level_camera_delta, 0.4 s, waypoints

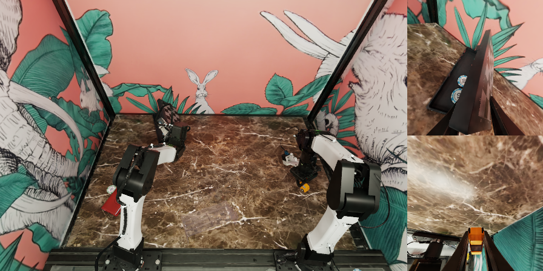R 424 794 400, 13 97 -22, 89 -2 46, 25. L -148 786 671, -29 44 85, 77 -42 48, 44. Camera 878, 1 77 64, 100 -2 0

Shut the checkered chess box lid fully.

R437484515495549501496 L476501491520482458499
